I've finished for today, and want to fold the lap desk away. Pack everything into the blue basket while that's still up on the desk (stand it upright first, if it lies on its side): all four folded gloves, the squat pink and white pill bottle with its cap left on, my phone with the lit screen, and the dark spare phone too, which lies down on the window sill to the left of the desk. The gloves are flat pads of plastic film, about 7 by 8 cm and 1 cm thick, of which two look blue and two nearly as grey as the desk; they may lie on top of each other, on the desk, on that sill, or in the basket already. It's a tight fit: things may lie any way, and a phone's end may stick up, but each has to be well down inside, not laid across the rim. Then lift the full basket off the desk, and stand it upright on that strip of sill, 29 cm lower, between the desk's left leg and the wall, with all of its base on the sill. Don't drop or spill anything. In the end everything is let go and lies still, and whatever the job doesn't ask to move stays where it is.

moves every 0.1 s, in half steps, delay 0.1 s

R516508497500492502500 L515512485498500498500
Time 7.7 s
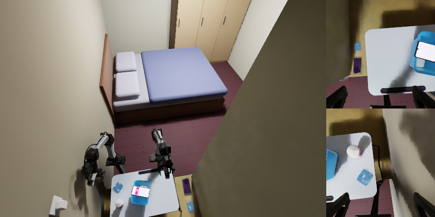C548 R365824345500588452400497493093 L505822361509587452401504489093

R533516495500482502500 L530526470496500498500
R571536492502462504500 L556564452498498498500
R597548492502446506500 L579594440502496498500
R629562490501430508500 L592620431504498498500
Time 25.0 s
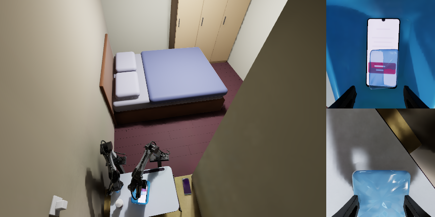C548 R389901355489598486413497549063 L450869347513598483401514506068

R490424527514500505500 L539400513490500499500
R495380514506500502500 L565424515482500501500
R519352493496498496500 L605480536478502498505
R533350491496494494500 L635522541474504494505
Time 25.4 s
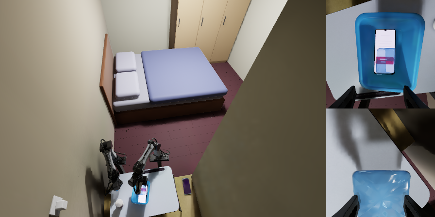C548 R388890356488599490413494549063 L454852348510596473401511504069

R566378499505486492500 L651562548474508494506
R598402508513478491500 L649574542468514495500
R631432512519470489500 L648576536464514499506
R648454512525466488500 L642574535460516503500
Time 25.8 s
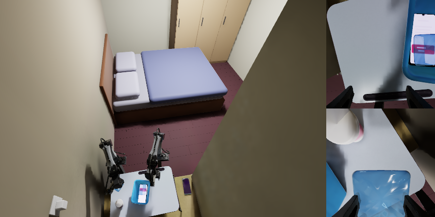C548 R400870350493598484409500541063 L482860362513593465401514499076

R654466512525466488500 L629564522458518503505
R654464510523466486500 L617556511458520501500
R646464510521466486500 L610546503456524497505
R638464509519468485500 L612540499452526494500
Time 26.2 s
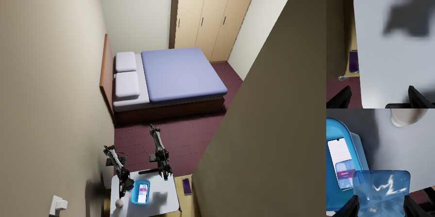C548 R425865347501600492403502522063 L507873374515587453401512490082

R620474509519470487500 L624544510454520494505
R607482512517472489500 L631550518458514495500
R577500518517478491500 L631556522460512493505
R553514520514482495500 L623556522461512491500
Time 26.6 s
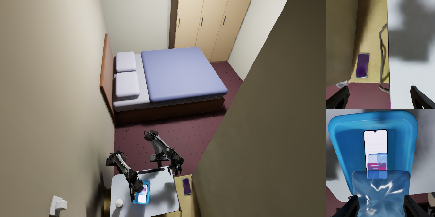C548 R444861344508600496401508510063 L527881381517580443402508482088

R524524524512488497500 L611558515461514485500
R515526519508492499500 L606562510463514481500
R511518517506494496500 L594572503470516478500
R513508513504494496500 L586584503474514476500
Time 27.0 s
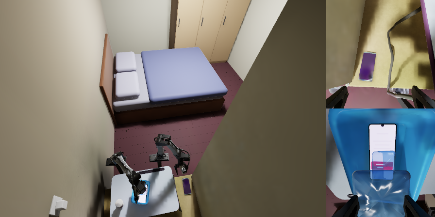C548 R449866346507600502400507505063 L546898389515574435402501478091

R515496511502496494500 L562602501479512480500
R515494511502496494500 L544616501483510487500
R513494511502496494500 L534624503485510489500
R513494511502496494500 L534628505485508489500
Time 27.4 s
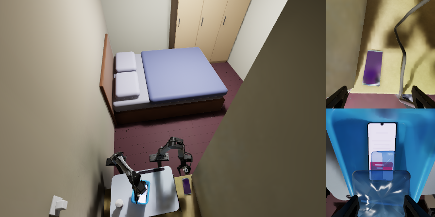C548 R449867346507600502400507505063 L554915392515571431402501480091

R511494511500496496500 L536634503487506487500
R507496509 L534640503487506487500
R504496504 L525640490487506491500
R500496502 L518638479487506493500
